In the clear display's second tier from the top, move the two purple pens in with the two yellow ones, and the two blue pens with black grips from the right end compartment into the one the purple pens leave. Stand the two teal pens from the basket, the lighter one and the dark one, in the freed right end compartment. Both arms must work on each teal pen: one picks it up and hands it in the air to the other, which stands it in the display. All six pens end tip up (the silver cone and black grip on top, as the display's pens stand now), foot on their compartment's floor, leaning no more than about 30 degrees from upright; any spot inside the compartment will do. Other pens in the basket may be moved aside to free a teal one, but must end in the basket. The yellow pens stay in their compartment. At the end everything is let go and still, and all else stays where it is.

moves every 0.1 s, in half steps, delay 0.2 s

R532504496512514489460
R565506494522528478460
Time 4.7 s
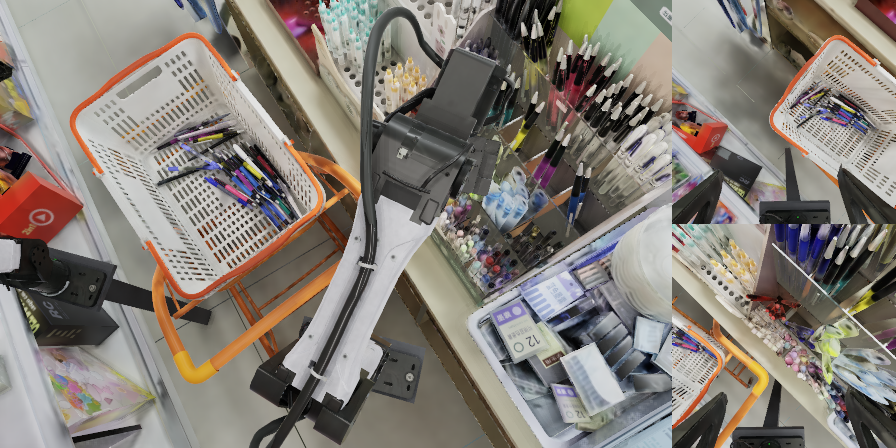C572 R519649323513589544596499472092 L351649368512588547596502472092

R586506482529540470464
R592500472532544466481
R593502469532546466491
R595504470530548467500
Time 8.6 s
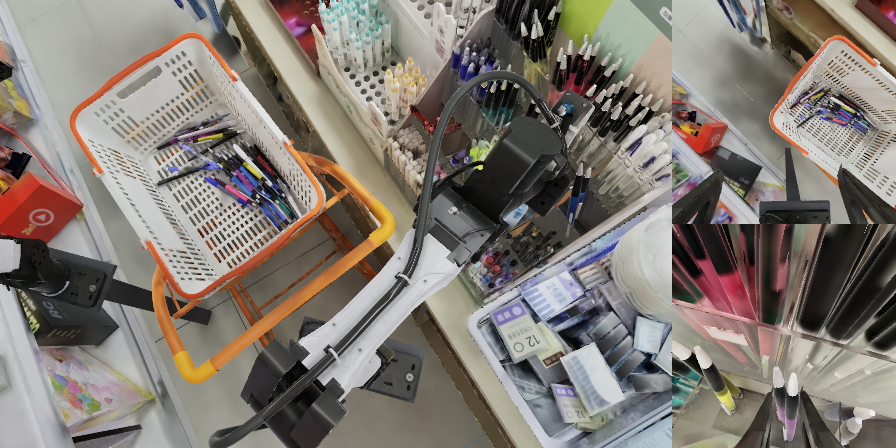C572 R562659327567552552568485428019 L351649368512588547596502472092

R499502507501498502495
R497482504502498503506 L538538495492482490495
R495462503 L576574492485462481495
R496420500505504502500 L601598485478444473492
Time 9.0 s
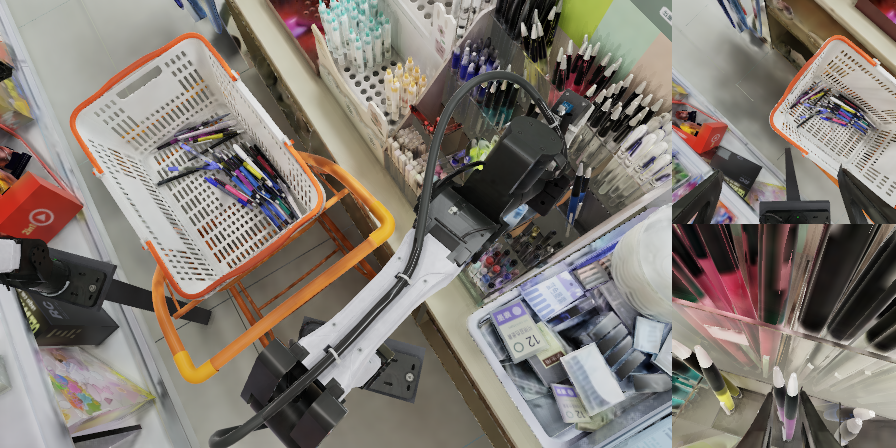C572 R561659327567553552568485428019 L353650368512588546596501472090

R497376495512510498500 L599598484476428470492
R501344493519516494500 L594596484476420470492
R501340490521520493500 L593596487475418468492
R497368499519522497500 L597604490474418469492
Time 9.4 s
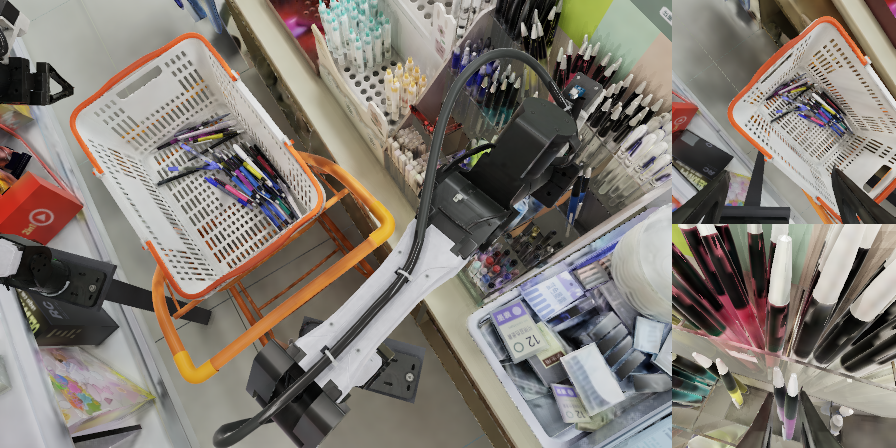C572 R561644327566554552567489427019 L375670365515592536599485498077

R491394509519522497500 L599608489472418470492
R483438530517524497500 L601608488472418470492
R475468541517526497500 L602608487470418471492
R484484525513524499500 L601608485469420469492
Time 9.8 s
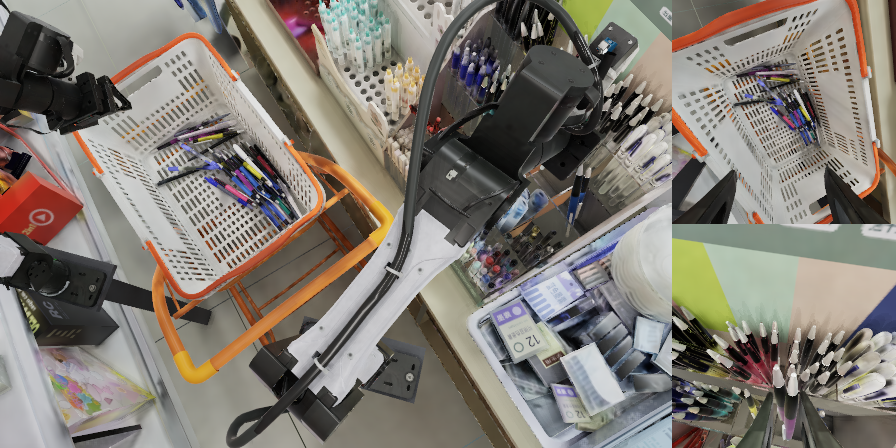C572 R559630331569550552563495423019 L391686363517594530592474529066

R498480501510522497500 L603608484469422469492
R505470484510518494500 L565572485477442479492
R501468486508512493500 L529536486483462489492
R499468489508508493500 L508506493492478493492
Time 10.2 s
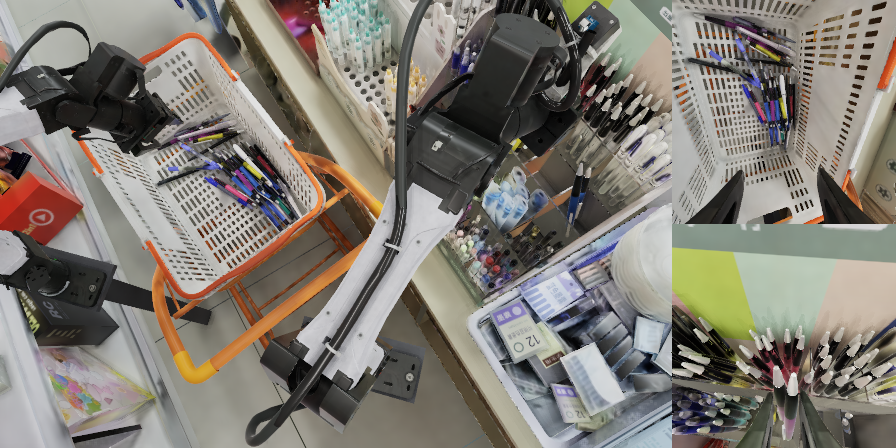C572 R558632336571551549557498418018 L407703361520595523571470564053

R497468490507506492500 L506500499497488495492
R498472492505504493500 L506500499498494497492
R497476490504504495500 L506500499498496497492
R495480491 L506500499501498497492
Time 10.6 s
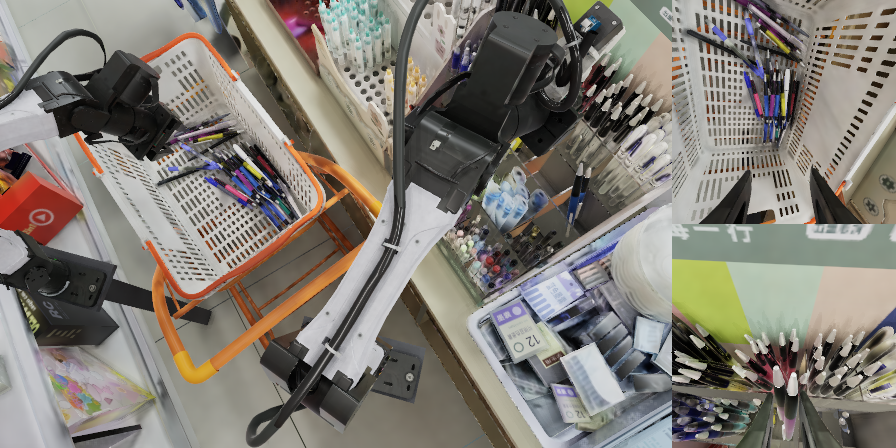C572 R558631336573549547556498417018 L407704361520595522566470569042

R496486493 L506500499501500497492
R495494496 L502500499500500500492
L499502498500500500492
R498504501 L499502498500502500492
